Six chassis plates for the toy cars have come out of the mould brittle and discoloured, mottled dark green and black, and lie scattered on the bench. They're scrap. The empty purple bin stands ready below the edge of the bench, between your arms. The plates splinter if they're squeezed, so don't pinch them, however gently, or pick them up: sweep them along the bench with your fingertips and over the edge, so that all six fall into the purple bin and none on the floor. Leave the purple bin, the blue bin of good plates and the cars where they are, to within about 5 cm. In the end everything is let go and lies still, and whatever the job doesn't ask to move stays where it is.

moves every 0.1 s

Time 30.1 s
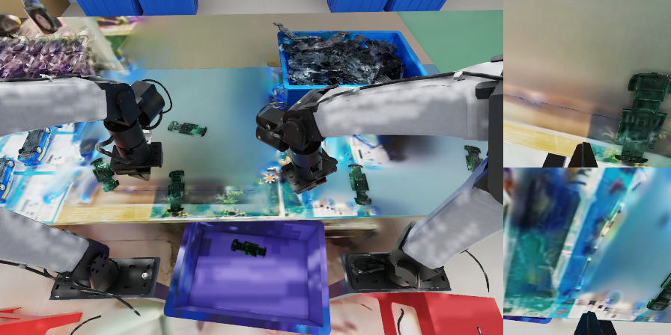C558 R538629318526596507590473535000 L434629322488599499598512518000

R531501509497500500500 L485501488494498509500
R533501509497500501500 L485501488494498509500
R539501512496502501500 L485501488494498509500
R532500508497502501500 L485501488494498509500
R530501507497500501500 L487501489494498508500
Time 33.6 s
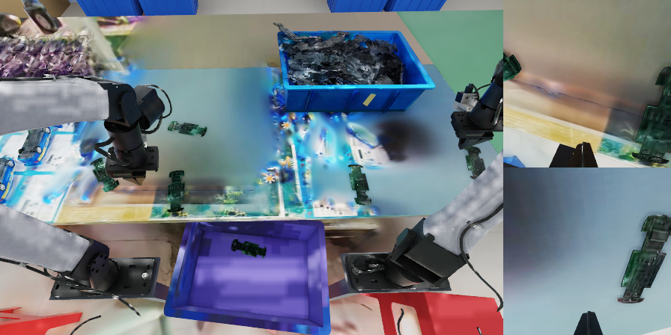C558 R642626344518598495597481484000 L430629319480598493596521519000

R533510488496504506500
R534511488496504506500
R533511487496504506500
R532512486496504506500
R530513486496504506500
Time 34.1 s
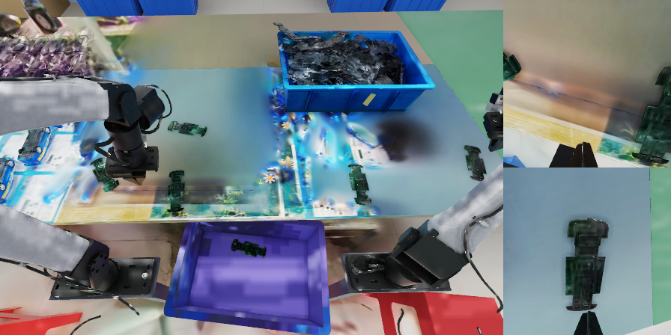C558 R661626342518598494595481475000 L430629319480598493596521519000

R525513487496503506500
R519513488496502506500
R510513490496501507500
R506514490497501507500
R504514491497501506500
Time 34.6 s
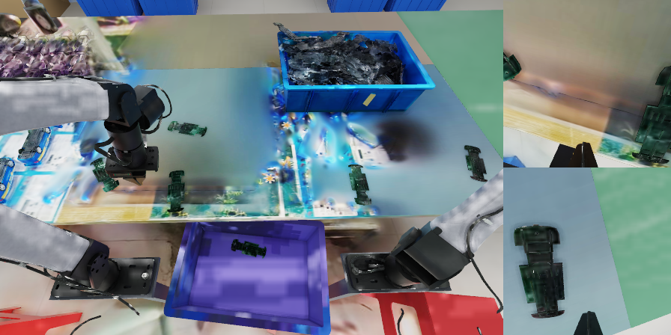C558 R671626340518598494594481470000 L430629319480598493596521519000

R504514492497500506500
R503514493497500506500
R500514494497500506500
R499515493497500506500
R499515494498500506500
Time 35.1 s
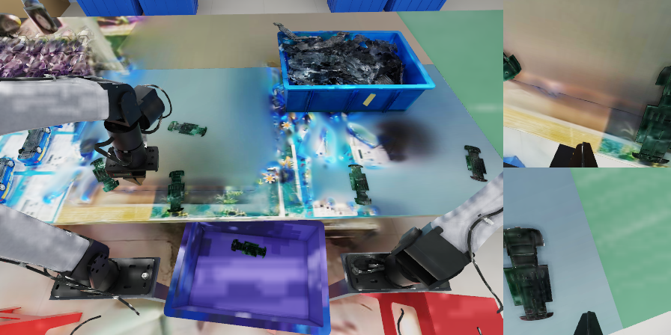C558 R675626339519598494593480469000 L430629319480598493596521519000

R501515494498500505500
R501515494498500505500
R499515495498500505500
R497515496497500505500
R495515496497499506500
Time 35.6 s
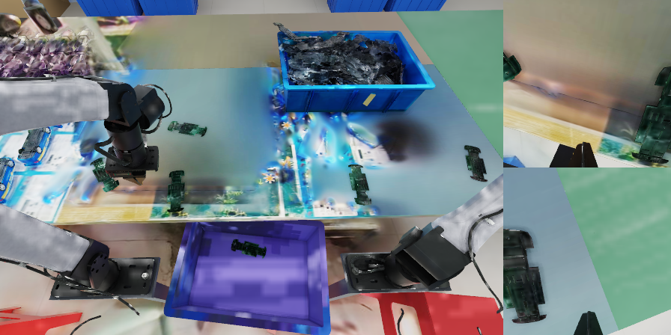C558 R677626339519598494593480468000 L431629319480598493596521519000

R494515496497499506500
R493515496497499506500
R493515495497499506500
R493515495497499506500
R493515496497499506500
R493515496497500506500
R494515496497500506500
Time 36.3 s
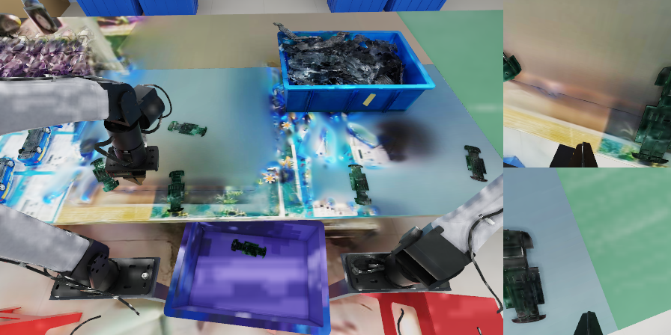C558 R677626339519598494593480468000 L431629319480598493596521519000

R494515496497500506500
R493516495497499506500
R493516495497499506500
R493516495497499506500
R499516500499500498500 L506510507503500502500
R504516504500501491500 L511520514506500503500
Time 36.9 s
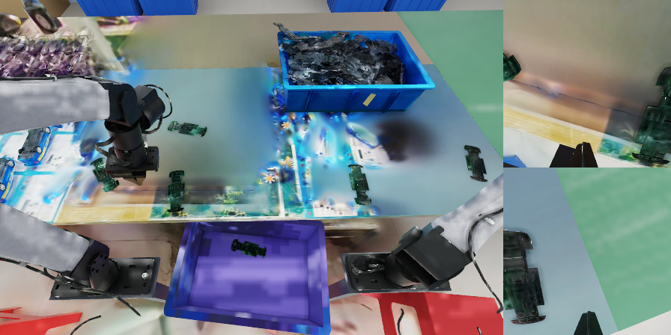C558 R677628338519598493593480468000 L431630319479598492596522519000

R503522505499502486500 L515527517507500506500
R506515505500502480500 L518529518508499508500
R500505507500501481500 L519526515507499507500
R494501508500501485500 L520522515507498505500
R492501507501501490500 L524519514507498501500
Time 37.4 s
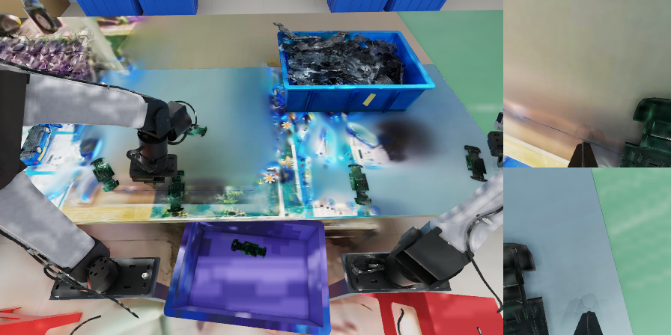C558 R673639338528595490591470470000 L436640322471595493594530516000

R489504504500501495500 L528517515507498498500
R487506502500501498500 L526513508504497498500
R485506502501501500500 L524511502501496498500
R478507502500501501500 L527512503501500497500
R471509503500501503500 L531512506501504497500
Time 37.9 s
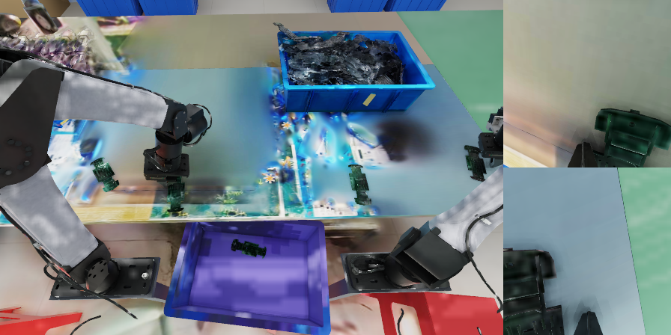C558 R670641340531594490590467470000 L442641325467594494593534516000

R467509506499500504500 L534512508503510496500
R466509506499499504500 L535512509504513495500
R463509506499498504500 L537512507503517494500
R460509505499497503500 L540512507502520494500
R454509505499496504500 L543512505502523494500
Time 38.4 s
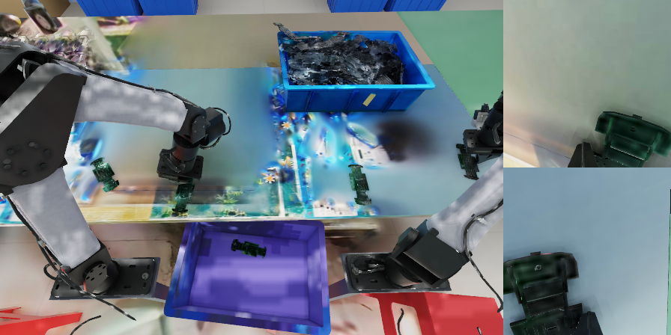C558 R661641343533594491590466473000 L450641326464593501593536499000

R450509505499495504500 L545512503502524493500
R447509505499494504500 L545512500501525493500
R445509504499494504500 L545512499501525493500
R444509503499493504500 L545512497500525493500
R444509502499494504500 L545512495500525493500
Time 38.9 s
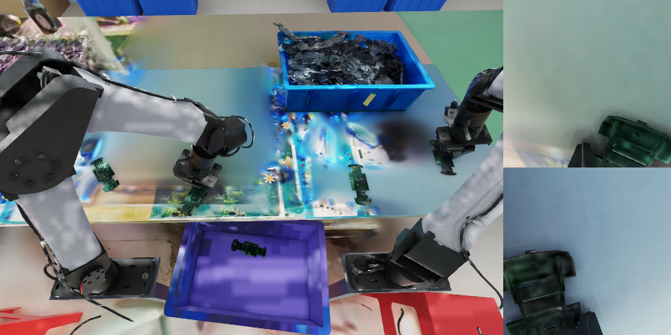C558 R644641347535594494592465482000 L461641325465593512588537471000

R444509501499494504500 L544511492500525492500
R444509500499494504500 L543511488499525492500
R444509498498494505500 L541511484498525492500
R444509496498494505500 L539511480497525492500
R444509492497495505500 L537510474496525492500
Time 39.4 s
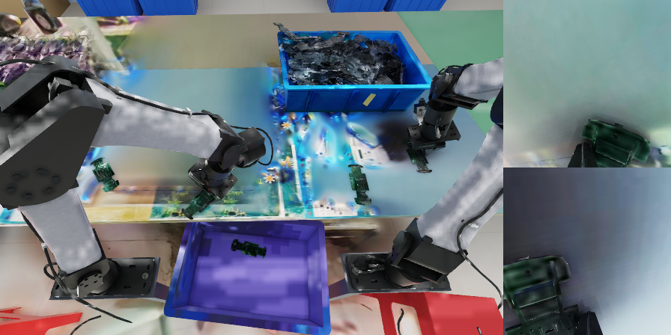C558 R626641351536593498593464493000 L471641322470593522575537445000

R443510487497495505500 L535509468496524492500
R458509486497498505500 L528509472495518492500
R459510483495499505500 L519509463493514494500
R459509480494500505500 L512509455492511496500
R461509478494500505500 L509509457492509497500
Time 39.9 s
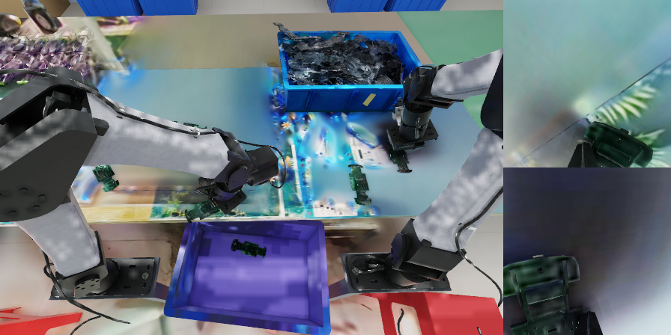C558 R612641351536593501593464498000 L478641314475593528561537430000

R459509476493500506500 L510509451492504497500
R460509474492501506500 L509509448492499498500
R461509475492502505500 L507505442494495500500
R462508476493502505500 L503501441495493503500
R472503478493501503500 L502487459495497504500
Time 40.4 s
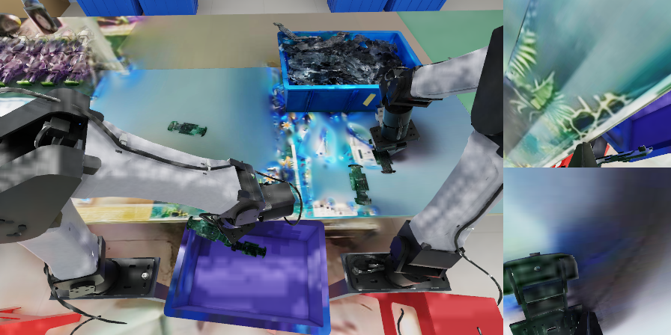C558 R601641350535594501594465500000 L483641298476593527558536427000

R482497480493501502500 L504473478495502503500
R489496481494501501500 L504472492496503502500
R494490483495502501500 L504476507494506498500
R497484485497502501500 L504479519492509495500
R499479488 L507479528491510491500
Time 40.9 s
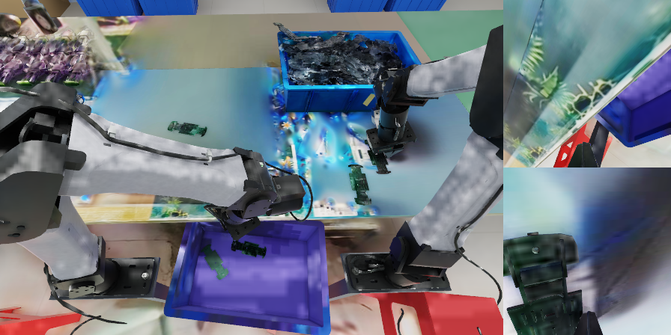C558 R598640347534594497594466501000 L485634300476594523554533423000

R496477488499502502500 L506483534492511492500
R493479486499502504500 L504490534492514494500
R490481482498503506500 L502496534492515495500
R490484479499503506500 L501498536492516495500
R490487478500503506500 L503499538492516495500
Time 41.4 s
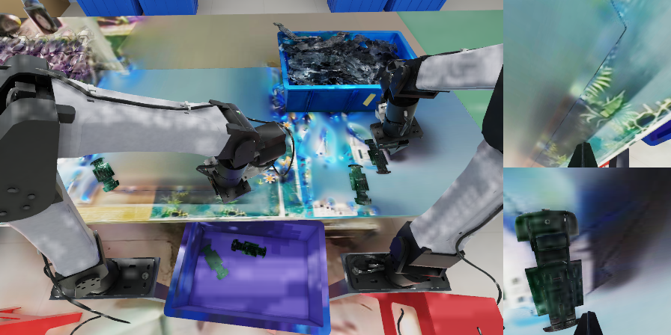C558 R596633345531595499595469500000 L482630317480596518546525415000

R489490476500503506500 L504501539493517494500
R489495470498503506500 L503503540493517494500
R489499467496503506500 L502504539494517494500
R490501467496503506500 L504503541494517493500
R492502472496503505500 L507503529496514493500
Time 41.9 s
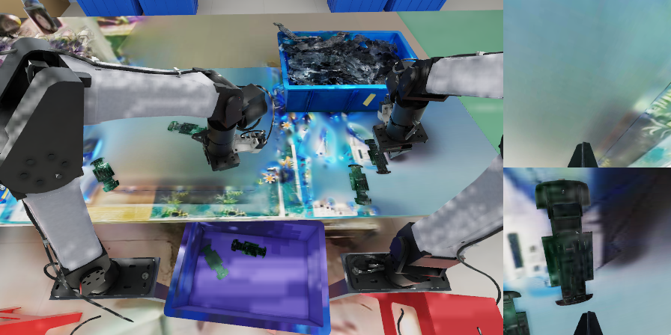C558 R593630339525597501597475498000 L477630334484598513534518408000

R493502474496503505500 L506503529496514493500
R493502474496503505500 L503503530497515493500
R493502471496503505500 L500504539497515492500
R494501474496503504500 L501504529497512493500
R494501476497503503500 L502504529498512493500
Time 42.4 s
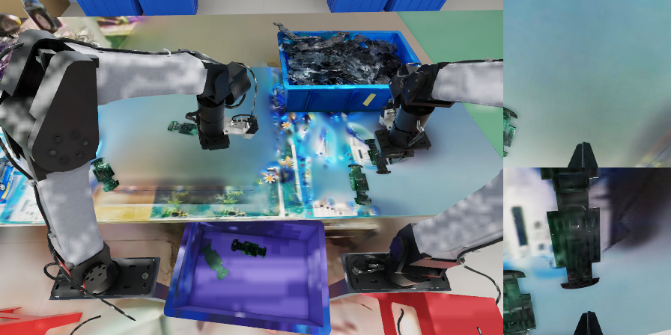C558 R592629335522598501598478497000 L473630347488599511523514404000

R494502477497503503500 L502503531498514493500
R493502474496503504500 L499503537497515492500
R494502476496503504500 L492504541498515493500
R494502477496503504500 L490504538498516493500
R494503477496503503500 L491505535497517494500
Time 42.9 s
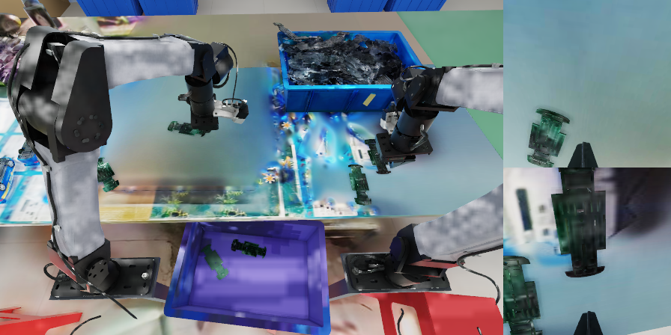C558 R591629331520598501598480496000 L466629363493599513510513401000

R495503479496502503500 L499504522497514494500
R496502480496502502500 L497505522498513494500
R496502481497502502500 L495505522498514494500
R496503480497502502500 L491505531499514494500
R496503481496502502500 L494505524499511494500
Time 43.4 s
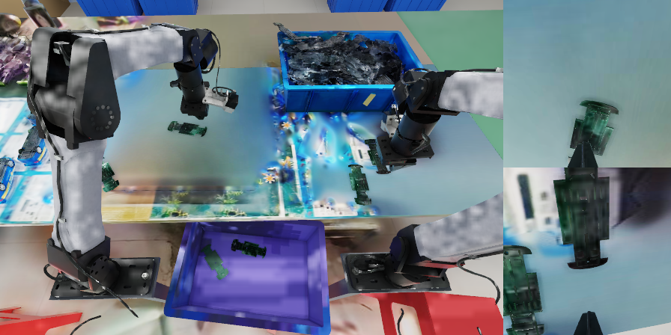C558 R590629329519598501598481496000 L460629376497599515497514401000

R497503484496502502500 L493506523499511495500
R497503485496502502500 L494505522499511495500
R497503485496502502500 L495505526500511494500
R498503485496502502500 L496506519500508495500
R498503485496502502500 L497506514499507495500
